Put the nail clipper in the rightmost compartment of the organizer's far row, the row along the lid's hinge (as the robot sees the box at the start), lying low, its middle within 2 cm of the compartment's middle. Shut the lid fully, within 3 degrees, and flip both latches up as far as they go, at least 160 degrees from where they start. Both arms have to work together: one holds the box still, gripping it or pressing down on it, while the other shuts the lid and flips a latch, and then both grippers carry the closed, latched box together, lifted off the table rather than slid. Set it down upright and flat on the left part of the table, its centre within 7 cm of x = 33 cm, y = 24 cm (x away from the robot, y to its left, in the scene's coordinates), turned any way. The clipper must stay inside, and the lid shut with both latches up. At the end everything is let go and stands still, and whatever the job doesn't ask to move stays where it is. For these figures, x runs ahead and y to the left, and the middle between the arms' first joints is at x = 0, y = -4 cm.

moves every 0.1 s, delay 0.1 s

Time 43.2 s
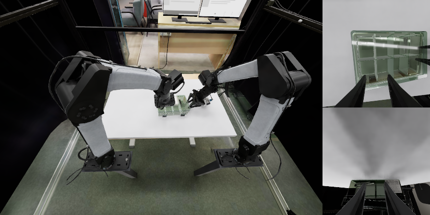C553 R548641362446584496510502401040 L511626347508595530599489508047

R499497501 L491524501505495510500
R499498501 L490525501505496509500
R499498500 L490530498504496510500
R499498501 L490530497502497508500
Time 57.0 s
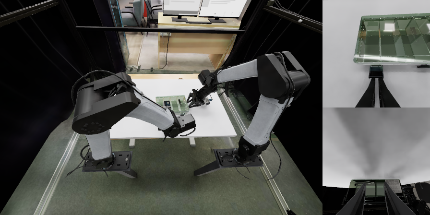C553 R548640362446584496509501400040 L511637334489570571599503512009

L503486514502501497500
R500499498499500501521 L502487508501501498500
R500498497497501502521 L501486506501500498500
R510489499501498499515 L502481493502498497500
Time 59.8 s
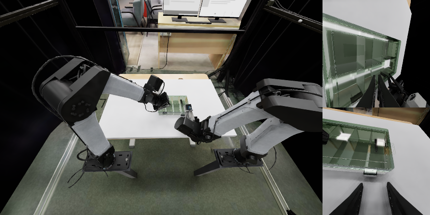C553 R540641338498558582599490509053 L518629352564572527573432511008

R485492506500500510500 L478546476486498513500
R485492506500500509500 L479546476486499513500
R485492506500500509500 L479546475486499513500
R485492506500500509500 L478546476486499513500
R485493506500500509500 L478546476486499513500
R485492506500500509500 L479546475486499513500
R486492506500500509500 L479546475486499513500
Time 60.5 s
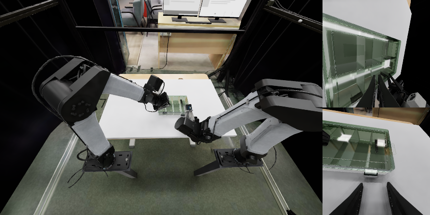C553 R540641338497557582599492509053 L518629352564572527573432511008

R486492506500500508500 L479546475486499513500
R486492505500500508500 L479546476486499513500
R486492505500500508500 L479546475486499513500
R486492505500500508500 L479546475486499513500
R487492505500500508500 L479546476486499513500
R487492505501500508500 L478546476486499513500
R487492505500500508500 L478546476486499513500
R487492505500500508500 L479546475486499513500
R487492505501500508500 L479546475486499513500
R487492505501500508500 L479546475486499513500
R487492505500500508500 L479546476486499513500
R487492505500500508500 L479546475486499513500
R487492505501500508500 L479546475486499513500
R487492505501500508500 L479546476486499513500
R487492505500500508500 L478546476486499513500
R487492505500500508500 L478546476486499513500
R487492505501500508500 L479546475486499513500
R487492505501500508500 L479546475486499513500
R487492505500500508500 L479546475486499513500
R487492504501505508500 L479546476486499513500
R488491503502511508500 L479546475486499513500
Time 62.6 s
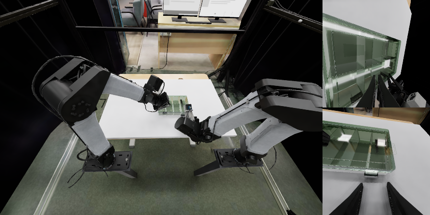C553 R540641339497558582599492509053 L518629352564572527573432511008

R482492509502507508500 L479546475486499513500
R479494516502501507500 L479546476486499513500
R485496519502499506493 L478546476486499513500
R485497521501498506493 L478546476486499513500
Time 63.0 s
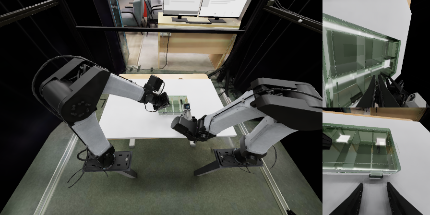C553 R537641340499558581600495505052 L518629352564572527573432511008

R486497516501499506485 L479546475486499513500
R488497510501500505489 L479546475486499513500
R489497507501500505476 L479546475486499513500
R491497506501500504481 L479546475486499513500
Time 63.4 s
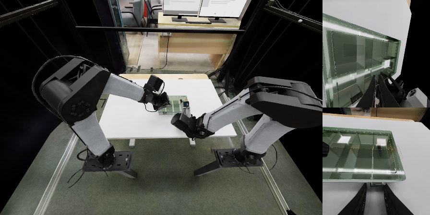C553 R536642343499558582600496505033 L518629353564572527573432511008

R490496505501499505489 L479547475486499513500
R489496505500499505492 L478547475486499513500
R489496505500499505493 L478547475486499513500
R489496505500499505493 L478546474486499513500
R489496505500499505490 L478546474486499513500
R489496505500499505490 L478547474486499513500
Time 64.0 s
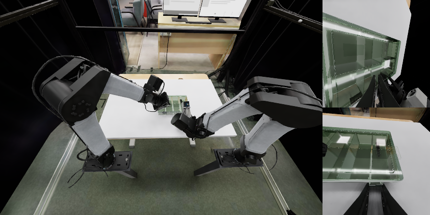C553 R537642343499558582600495504026 L518629353563572528573432511008

R493500496490500505490 L478547475486499513500
R497504486480500504490 L478547474486499513500
R500506474461499502490 L478547473485499513500
R502508463445498500490 L478547473485499513500
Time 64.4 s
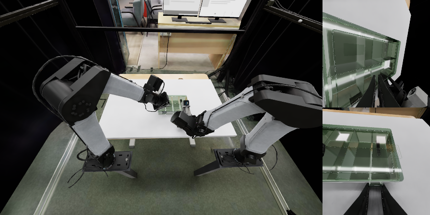C553 R537642343500565576600496504026 L518629353563572528573432510008

R502506461439497498490 L478547473485499513500
R502503460438495497490 L478547473485499513500
R502501471453496498490 L478547473485499513500
R501499482467497498490 L478547473485499513500
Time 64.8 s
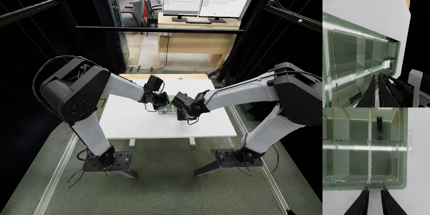C553 R537641341500591541600499503026 L518629353563572528573432510008

R500495495496501500518 L478547473485499513500
R499491509519504501518 L478547473485499513500
R498485515539506503515 L478547473485499513500
R497475524553508506500 L478547473485499513500
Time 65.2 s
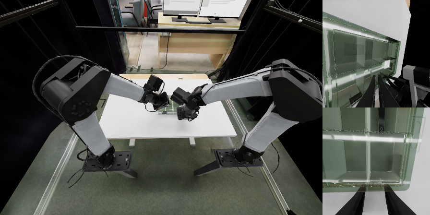C553 R537642338502596528600497504042 L518629353563572528573432510008

R494473528559508509500 L478547473485499513500
R493476529561507510500 L478547473485499513500
R493482524550505509500 L478547473485499513500
R493487518540502507500 L478547473485499513500
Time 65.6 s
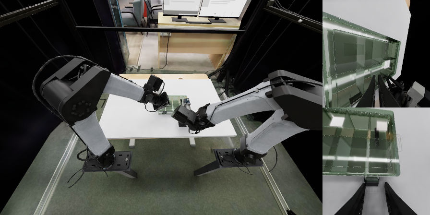C553 R538642339501577564600495505043 L518629353563572528573432510008

R496494510522501504475 L478547473485499513500
R500501502509500501475 L478547473485499513500
R502501499503500500485 L478547473485499513500
R503501499502500499493 L478547473485499513500
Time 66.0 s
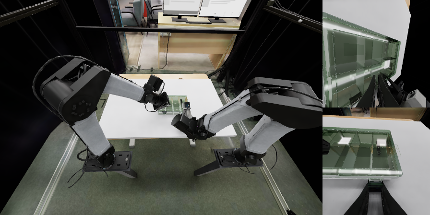C553 R537642342498557582600498504026 L518629353563572528573432510008

R502503494492500500493 L478547473485499513500
R501505488482500502493 L478546473485499513500
R502507478464499500490 L478547473485499513500
R505509467449498498490 L478547473485499513500
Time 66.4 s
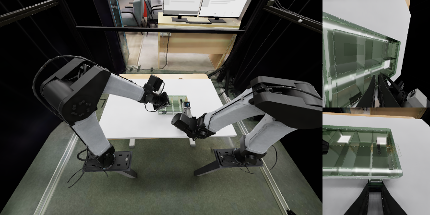C553 R537642342498563578600498504026 L518629353563572528573432510008

R506507461439496496490 L478547473485499513500
R506505456433494495490 L478547473485499513500
R505500461437495496490 L478547473485499513500
R504496466442495497490 L478547473485499513500
